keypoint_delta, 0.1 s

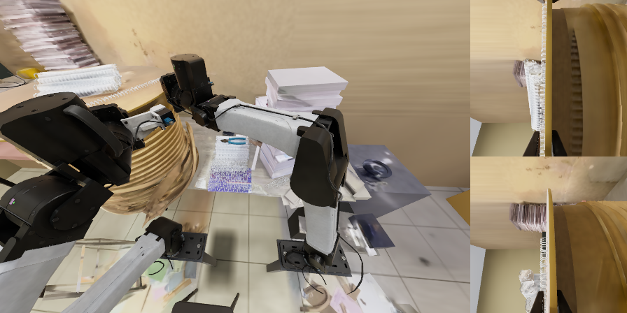R -229 163 462, -71 -1 71, -1 100 0, 11. L -283 160 291, -44 0 90, -1 100 0, 11. Camera 566, -3 74 67, 100 3 0

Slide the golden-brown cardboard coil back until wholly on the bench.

R500501500500511500500489500 L500500500502490500502513500
